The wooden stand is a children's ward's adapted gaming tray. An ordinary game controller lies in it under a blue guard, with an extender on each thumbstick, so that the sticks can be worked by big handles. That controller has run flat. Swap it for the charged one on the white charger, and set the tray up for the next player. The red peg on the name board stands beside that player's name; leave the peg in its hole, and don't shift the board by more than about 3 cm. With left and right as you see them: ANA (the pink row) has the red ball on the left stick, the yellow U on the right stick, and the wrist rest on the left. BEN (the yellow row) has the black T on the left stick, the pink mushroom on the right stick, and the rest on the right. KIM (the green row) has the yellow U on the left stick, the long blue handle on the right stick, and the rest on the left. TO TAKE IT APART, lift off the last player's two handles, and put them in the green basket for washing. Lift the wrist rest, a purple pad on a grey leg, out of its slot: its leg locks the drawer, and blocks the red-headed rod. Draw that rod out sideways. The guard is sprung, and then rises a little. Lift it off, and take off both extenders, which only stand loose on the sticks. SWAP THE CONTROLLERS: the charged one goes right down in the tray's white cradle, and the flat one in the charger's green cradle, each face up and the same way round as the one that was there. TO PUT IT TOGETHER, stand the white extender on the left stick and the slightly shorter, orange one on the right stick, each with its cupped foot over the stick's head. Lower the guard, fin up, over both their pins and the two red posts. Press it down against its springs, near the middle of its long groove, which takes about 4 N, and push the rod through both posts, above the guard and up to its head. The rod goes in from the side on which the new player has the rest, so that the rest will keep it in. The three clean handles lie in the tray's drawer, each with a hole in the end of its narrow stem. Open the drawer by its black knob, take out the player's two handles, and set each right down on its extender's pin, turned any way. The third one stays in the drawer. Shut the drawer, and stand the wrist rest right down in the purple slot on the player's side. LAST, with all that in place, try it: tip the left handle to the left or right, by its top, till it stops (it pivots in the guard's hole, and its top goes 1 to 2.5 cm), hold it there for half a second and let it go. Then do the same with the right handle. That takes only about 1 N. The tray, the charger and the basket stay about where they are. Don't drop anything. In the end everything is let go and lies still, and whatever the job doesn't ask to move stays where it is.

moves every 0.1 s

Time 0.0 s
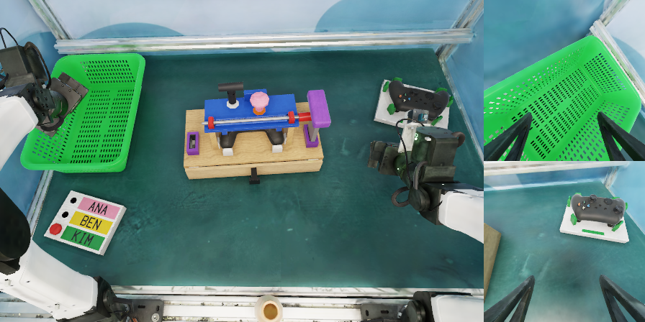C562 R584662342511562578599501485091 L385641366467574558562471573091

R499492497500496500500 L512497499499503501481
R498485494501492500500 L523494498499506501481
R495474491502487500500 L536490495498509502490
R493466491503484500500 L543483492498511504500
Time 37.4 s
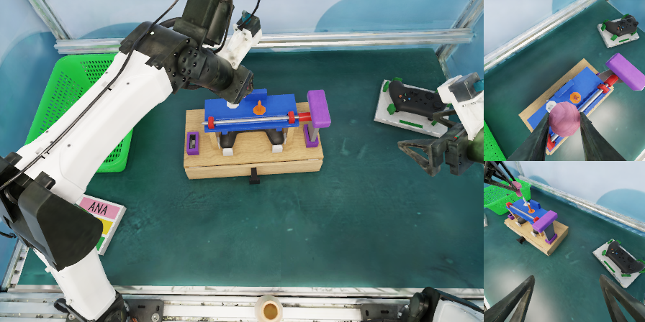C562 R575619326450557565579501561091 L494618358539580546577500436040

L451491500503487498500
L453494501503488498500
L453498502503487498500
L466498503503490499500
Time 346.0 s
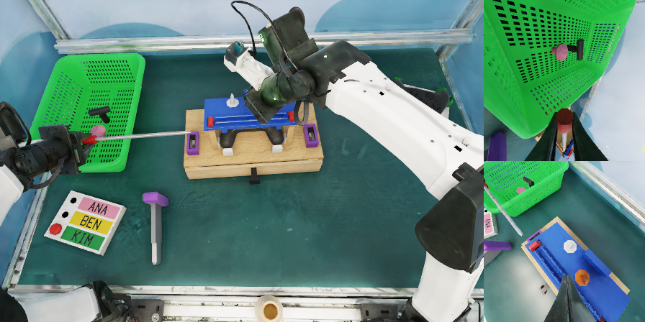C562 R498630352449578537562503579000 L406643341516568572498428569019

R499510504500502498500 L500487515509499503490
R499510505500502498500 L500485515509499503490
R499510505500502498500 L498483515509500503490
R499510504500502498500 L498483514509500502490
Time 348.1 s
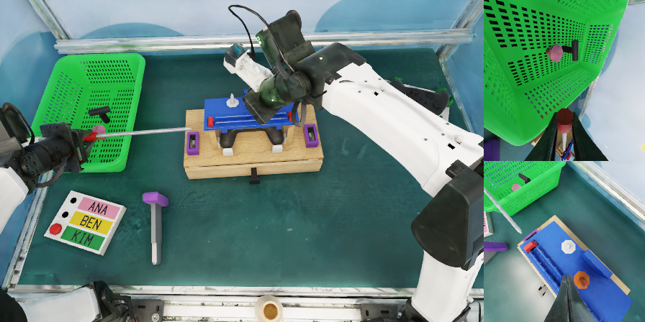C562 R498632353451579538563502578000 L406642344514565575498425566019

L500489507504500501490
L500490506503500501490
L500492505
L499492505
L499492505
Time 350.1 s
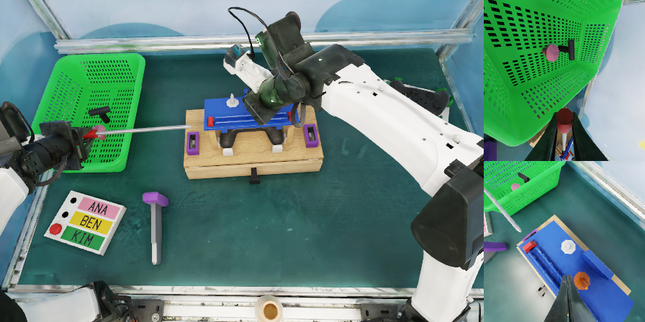C562 R498632353451579538563502577000 L406641344514563576499423564019

L499495503
L499496503
L499496503
L499496503
L499496503
L499496502
L499497502
hold
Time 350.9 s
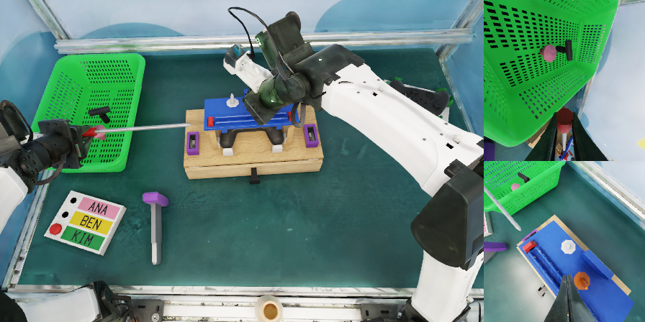C562 R498632353451579538563502577000 L406640345514562577499422563019

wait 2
R500507500 L505500501500501499490
R500513499 L509500501
R500512499 L508500500
R499507501 L510501500500501498490
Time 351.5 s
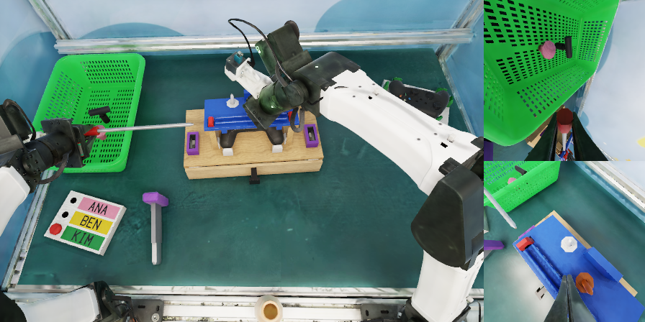C562 R498637353452579537563502577000 L408640345515562577499422563019

R499506501 L511501499
R500505499 L510502499
R501507497 L510504498499500498490
R502508495 L508507497
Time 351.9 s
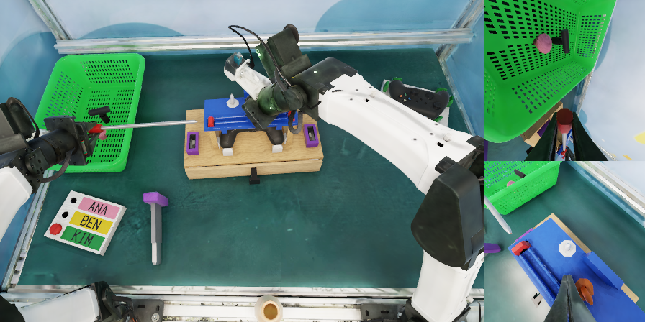C562 R497638355451577540563501577000 L410638346517561578498421562019

R502510494 L508508496498499498490
R503511493497500498500 L506508496
R504513493496500498500 L503510495
R504514492496500498500 L502511495
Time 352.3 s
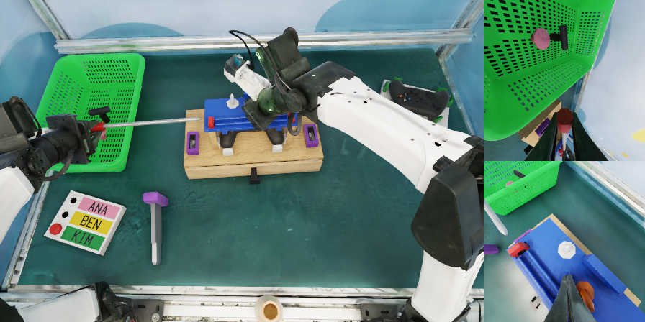C562 R497639355450577541563500577000 L412637347518560578497421561019

R504513492496500498500 L502512494
R504512492496500497500 L501512494
R504512492496500497500 L501512494
R504511492496500497500 L501512494
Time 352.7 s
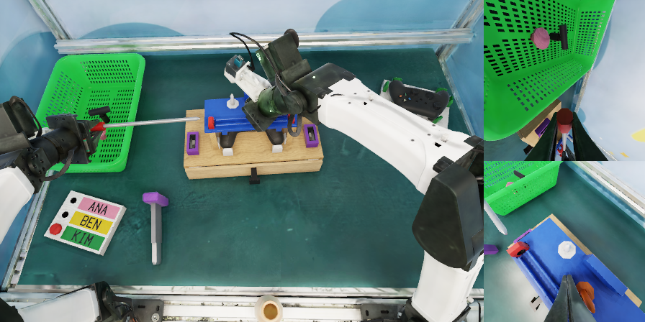C562 R497639355450576541563500577000 L412637347518560578497421561019

R504511492495500497500 L501512494
R504512492495500497500 L501512494
R504511492495500497500 L501512494
R504511492495500497500 L501511495
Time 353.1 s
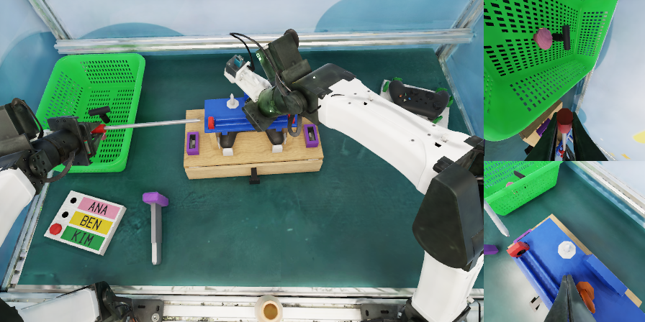C562 R497639355450576541563500577000 L412639346517561577497422562019

R504511492495500497500 L501507496
R504512492495500497500 L500503498
R504511492495500497500 L500502499
R504511492496500497500 L500502499
R504511492496500497500 L500502499
R504511492496500497500 L500502499
R504511492496500497500 L500502499
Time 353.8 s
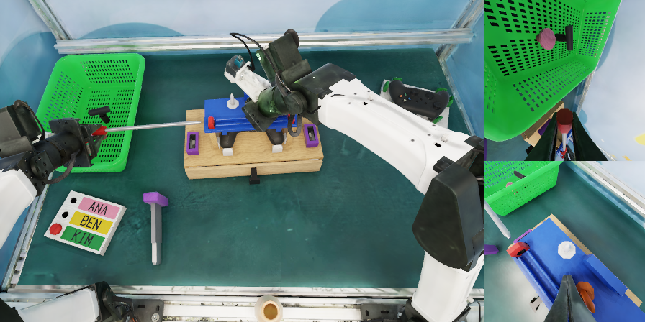C562 R497639355450576541564500577000 L412640345517561577497422563019

R504511492495500497500 L500502499
R504511492495500497500 L500502499
R504511492495499497500 L500502499
R504511492496499497500 L500502499
R504511492495499497500
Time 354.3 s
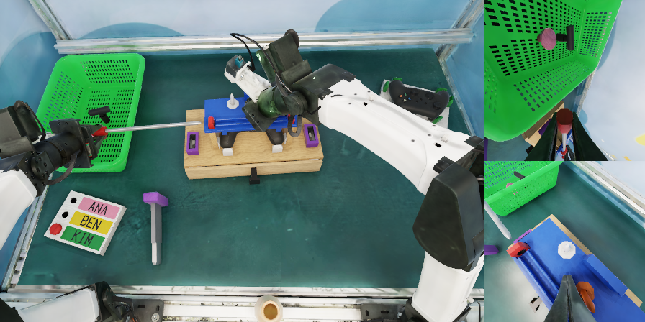C562 R497639355450576541564500577000 L412640345517562577497422563019

R504511493495499497500
R504511492495499497500
R504511492495499497500
R504511492495499497500 L504499501
R504511492495499497500 L508498502
R504511492495499497500 L512498503
R504511492495499497500 L514498502
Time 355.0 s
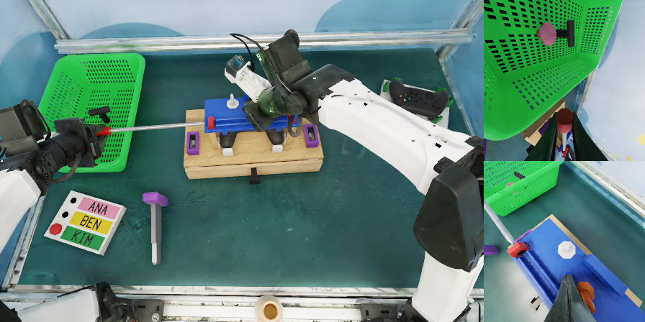C562 R497639355450576541564500577000 L415640345518562576498423564019

R504511493496499497500 L513498502
R504510493496499497500 L511498502
R504510493496500497500 L509498502
R504510493495500497500 L508498502
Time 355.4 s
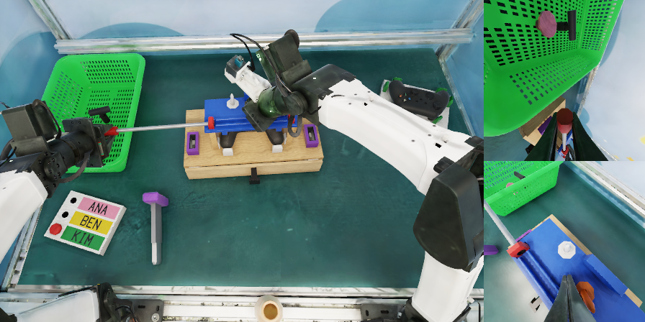C562 R497639355450576541564500577000 L419640345517563576498423564019

R504510493496500497500 L508497502
R504510493496499497500 L509497502
R504511493496499497500 L507497502
R504510493496499497500 L504498502
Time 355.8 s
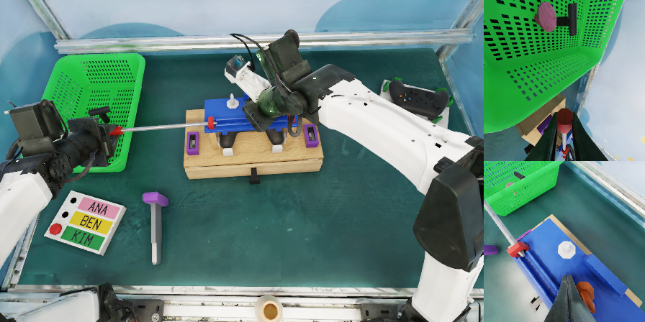C562 R497639355450576541564500577000 L421640346517563576498423564019

R504510493495500497500 L502497501
R504511493495500497500 L501497501
R504510493496500497500 L501497502
R504510493496499497500 L501497502
R504510493496499497500 L501497502
R504510493496499497500 L501497502
R504510493495500497500 L501497502
R504510493495500497500 L501498502
R504510493496500497500 L501498501
R504510493496499497500 L500498501
R504510493496499497500 L500498501
R504510493496499497500 L500498501
R504510493496500497500 L500498501
R504510493495500497500 L500498501
R504510493495500497500 L500498501
R504510493496499497500 L500498501
R504510493496499497500 L500498501
R504510493496499497500 L500498501
R504510493496500497500 L500498501
R504510493495500497500 L500498501
R504510493495500497500 L500498501
R504510493496499497500 L500498501
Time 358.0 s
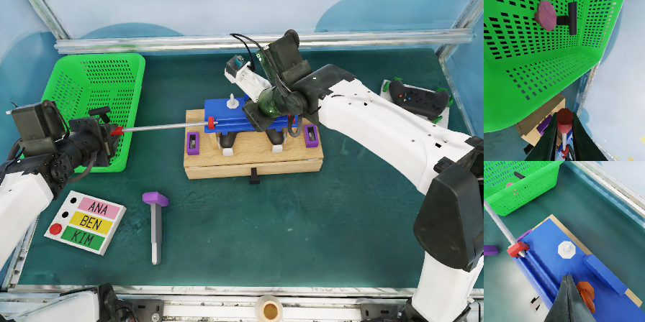C562 R497639355450576541564500577000 L421640346517563576497423564019

R504510493496499497500 L500498501
R504510493496499497500 L500498501
R504510493495500497500 L511498502502500500490
R504510493495500497500 L522497502
R504510493496500497500 L533497503503500499490
R504510493496499497500 L537499502
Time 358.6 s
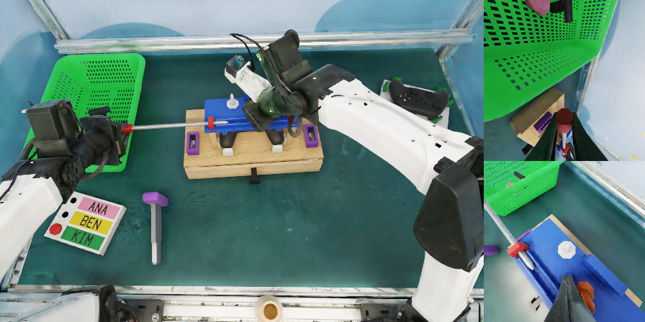C562 R497639355450576541564500577000 L429639346517561578500421561019

R504510493496499497500 L539500502502498498490
R504510493496500497500 L539500502502498498490
R504510493496500497500 L537500502502497498490
R504510493496500497500 L536499503502497498490
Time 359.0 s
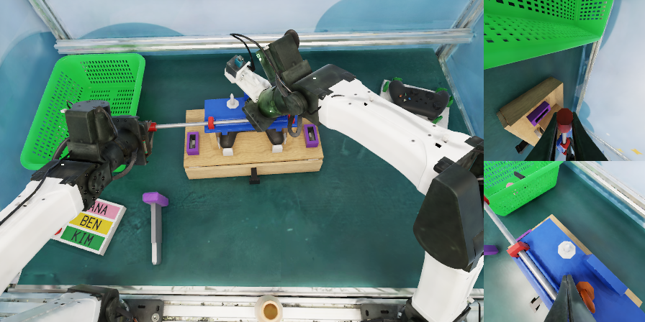C562 R497639355450576541564500577000 L442639346517559579499420560019

R504510493496499497500 L537499503502497499490
R504510493496499497500 L540498505503498499490
R504510493496499497500 L543498506503500498490
R504510493496500497500 L545497506503502497490
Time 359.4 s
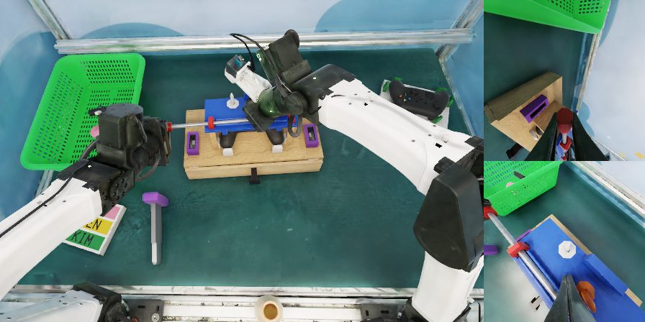C562 R497639355450576541564500577000 L451639346512556582498418557019

R504510493496500497500 L540497506501503497490
R503510493496500497500 L534496505500503496490
R503511493496499497500 L532496504499503496490
R504510493496499497500 L528496504499502497490
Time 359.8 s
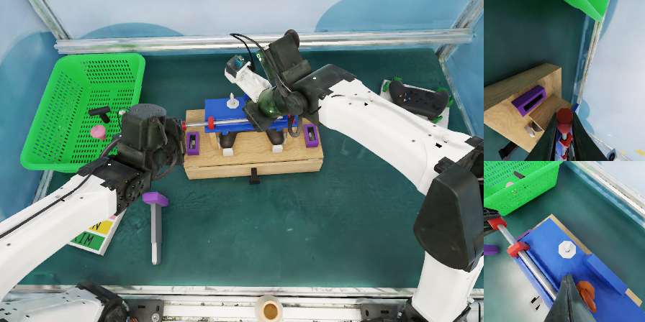C562 R497639355450576541564500577000 L459639347512555582498417556019

R503510493496499497500 L525496504499503497490
R503510493496500497500 L524497503499503497490
R503510493496500497500 L522497503499503498490
R504510493496499497500 L523497503499503498490
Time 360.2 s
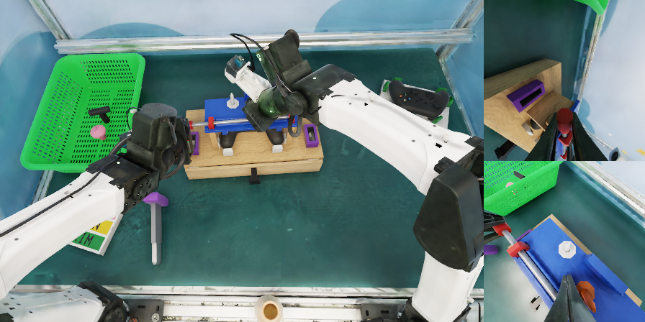C562 R497639355450576541564500577000 L462640347512555582498417556019

R504510493496499497500 L521497503499503497490
R503511493496499497500 L520497503499503497490
R503510493496500497500 L522497503499503497490
R503510493496500497500 L525498503499503497490
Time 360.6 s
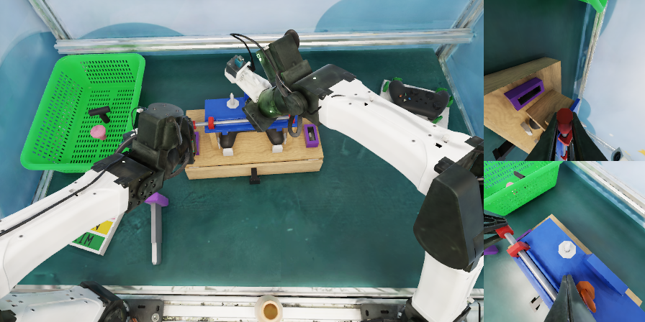C562 R497639355450576541564500577000 L464640347511555583499417556018

R504510493496499497500 L525498503499503496490
R504510493496499497500 L522497503499503496490
R504510493496499497500 L517497502499503496490
R503510493496500497500 L515497502499503496490
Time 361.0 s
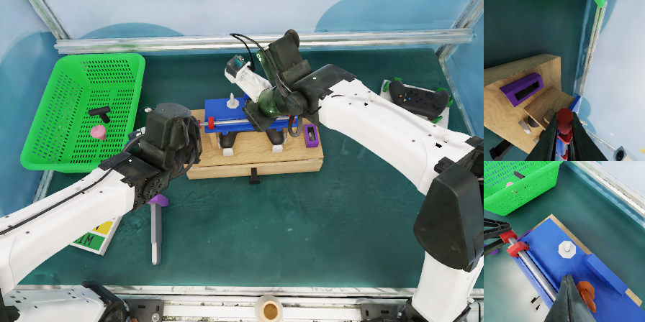C562 R497639355450576541564500577000 L466640347511555583499417555018

R504510493496500497500 L515497502499503496490
R504510493496500497500 L515498502499503496490
R503511493496499497500 L515497502499503496490
R503510493496499497500 L515497502499503496490
R504510493496499497500 L515497502499503496490
R504510493496500497500 L515497502499503496490
R503510493496500497500 L515497502499503496490
R503510493496499497500 L513497502499503496490
R504510493496499497500 L509497501499503497490
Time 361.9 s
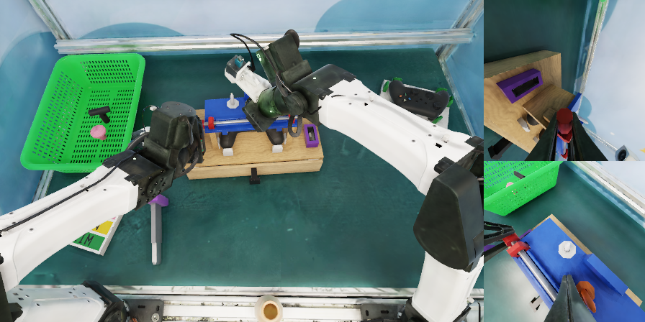C562 R497639355450576541564500577000 L468640347512556582499417556019

R503510493496499497500 L506498501499502497490
R503510493496500497500 L506497501500502497490
R504510493496500497500 L506497501500502497490
R503510493496499497500 L506497501500502497490
R503510493496499497500 L506497501500502497490
R504510493496499497500 L506497501500502497490
R504510493496500497500 L506497501500502497490
R503510493496500497500 L506497501500502497490
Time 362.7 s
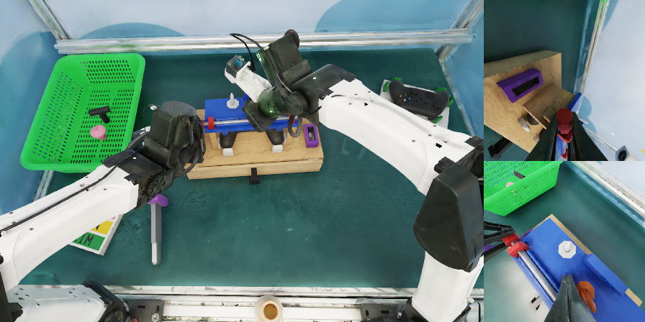C562 R497639355450576541564500577000 L468640347512556582499418557019

R504510493496500497500 L506497501500502497490
R504510493496499497500 L506497501500502497490
R504500494496500497500 L501497502500502497522
R505490494495500497500 L497497502501502497522
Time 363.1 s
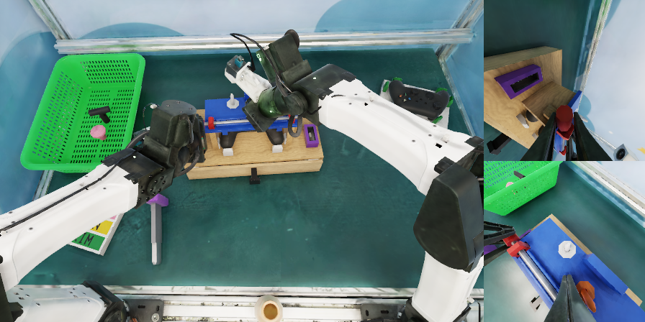C562 R497639355450577541564501577000 L469639348515556582496418557031

R505478495495500497500 L494499502501501500515
R504468498497500498500 L493505498500501503500
R502461502499504500540 L493499489500501504500
R499454507502508502540 L493493480500502504500
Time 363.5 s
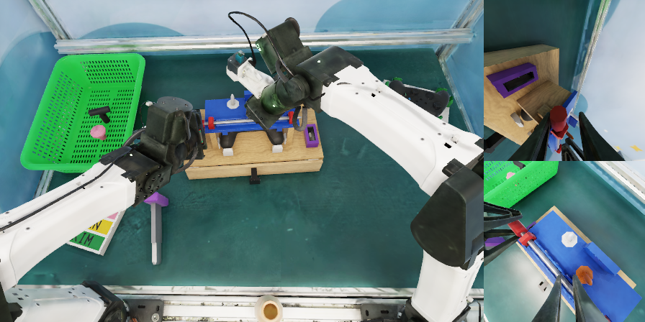C562 R500634351455583534565504576027 L469637348517555582493418557039

R499462496504514503540 L491490475500504507500
R499472483506518503523 L488490473500506511500
R500480476506518503515 L484497477500505514500
R500479479509521506505 L473513483497504522500
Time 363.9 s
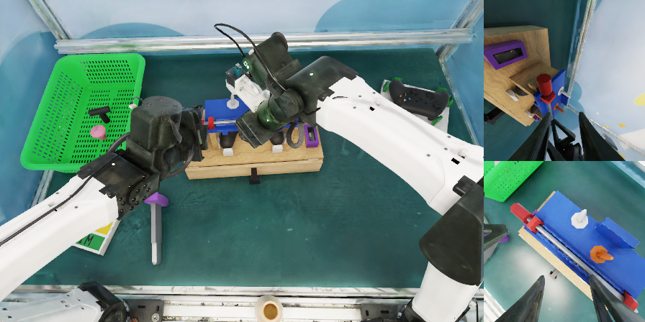C562 R500637340465588533574504568062 L473626343528549583494415552039

R499479488513524508500 L469524486495506528500
R499482497514523509500 L468527488494505528500
R494489502514523510500 L467524488495506529500
R492493506514523511500 L467520488496507529500
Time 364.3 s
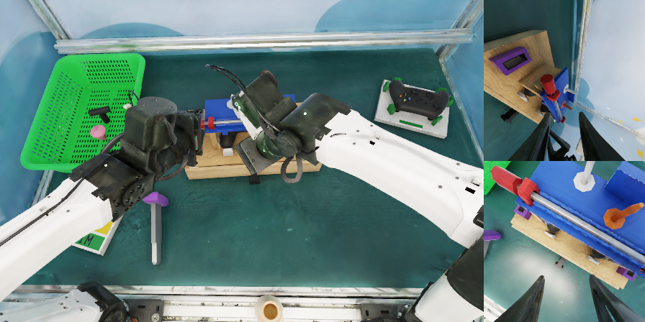C562 R503644329476589538584500554063 L472627340530552580510415552039

R491495506514523511500 L468518489497507529500
R490496504514523511500 L469516489498508528500
R488496504515524512500 L469514490498509528500
R488495505515523512500 L470513490499508528500
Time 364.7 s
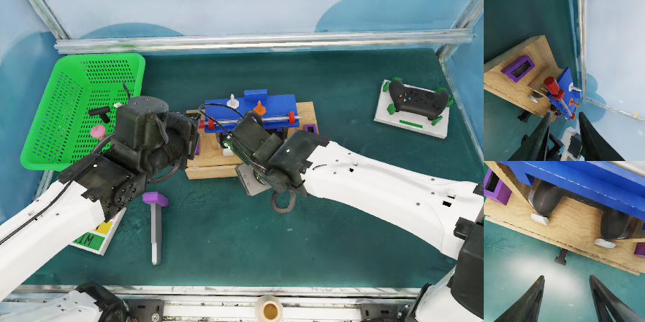C562 R504655322487590543592495538063 L470627339533555577527417548039

R488497504514524512500 L470512491499509528500
R488500504514524512500 L471513490500510528500
R488502504513523512500 L470514491499509527500
R488505505512521510500 L470514489500511528500
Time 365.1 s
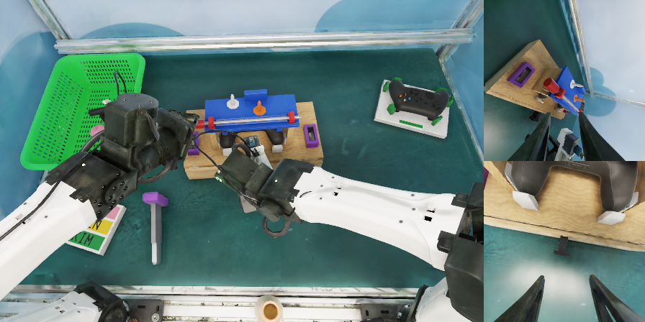C562 R504661316495588548598495521063 L469626337536557574543419541039

R488507506511520510500 L470513488501513530500
R488501511510516509500 L469512488502515531500
R488493514510511509500 L470512487502516532500
R487486518510507509500 L470512487502517532500
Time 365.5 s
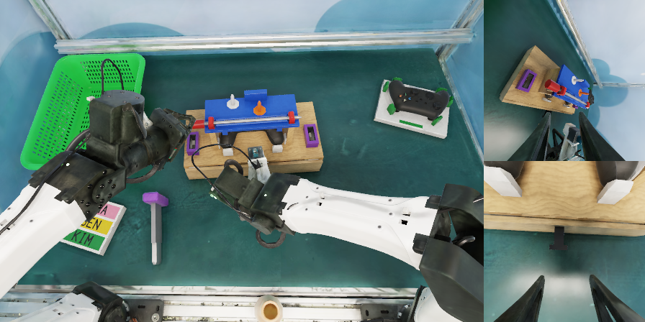C562 R504666314500587549599495509063 L467623336539558572560425527039

R486484519510505508500 L471513486502518531500
R486485518509504508500 L471514486503518531500
R487485517509503507500 L472514485503519530500
R486485517509503507500 L473513485504519530500
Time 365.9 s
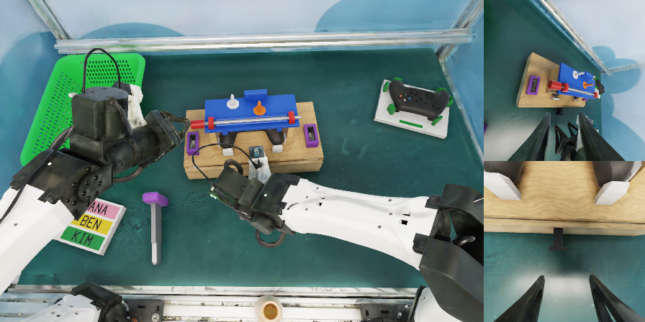C562 R504666314500587550600496508063 L464622334543559568576435509039

R486485517509503507500 L473513485504519530500
R486485517509503507500 L473513485505519529500
R486485517509502507500 L473513485505520529500
R486485517509502507500 L474513484506520528500
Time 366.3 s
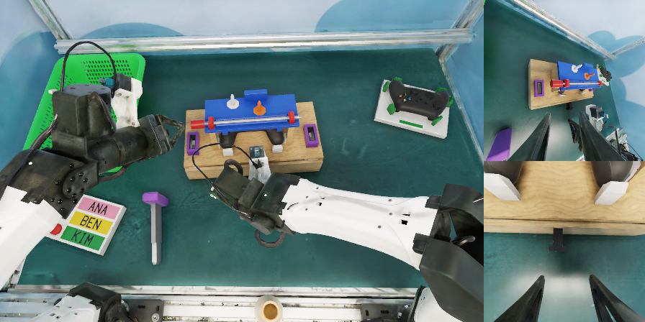C562 R504666314500587550600496507063 L461619332547560564584448487039

R486485517509502507500 L475513484507520527500
R486485517509502507500 L476514483507520527500
R486485517509502507500 L476513484507520526500
R486485517509502507500 L477513484508520526500
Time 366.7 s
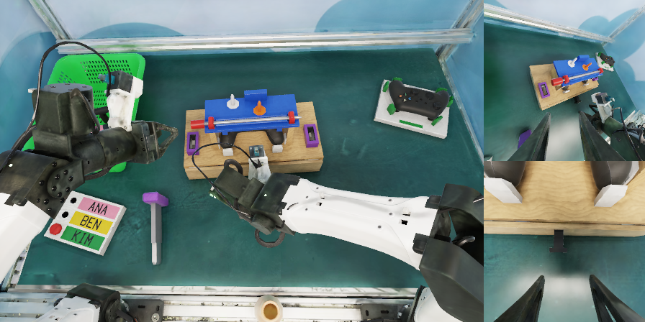C562 R504665315500586552600496507063 L459617329552560561586462464039

R487486515508502506500 L477513484508520525500
R489488512506502505500 L478513483509520524500
R491490509504501504500 L479513484509519523500
R492492507503501504500 L481515486506515520500
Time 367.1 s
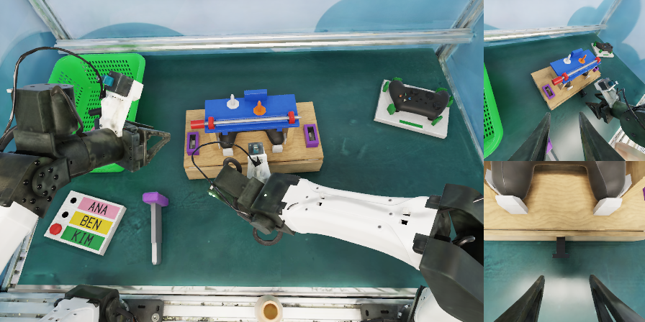C562 R503664317499584555600498506063 L457615327556559558580479444039

R492492507503501504500 L482515486505514519500
R492492506502501504500 L482515486505513518500
R493493506502501503500 L482516487504511517500
R493493506502501503500 L483516487504510516500
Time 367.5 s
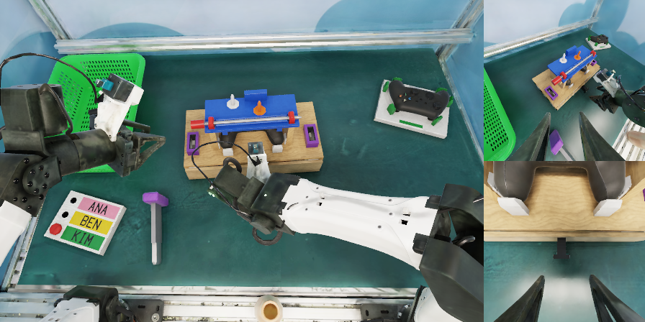C562 R503664317498583555600498506063 L455614325559558556573490433039

R493493505502501503500 L483516487503510516500
R493493506502501503500 L484517488501507514500
R493493505502501503500 L485517490499503512500
R493493505502500503500 L486520491497501511500
